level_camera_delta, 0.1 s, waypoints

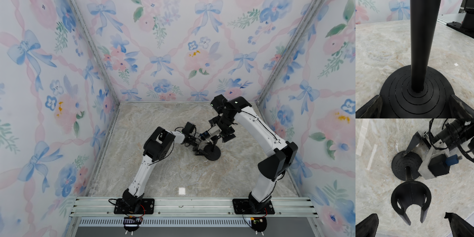R 221 668 433, -3 99 10, -47 -10 88, 92. L 198 856 443, 89 27 -36, -37 -1 -93, 85. Camera 883, 0 78 63, 100 0 0

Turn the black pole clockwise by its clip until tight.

R500501496499498499501 L495529495497497508499
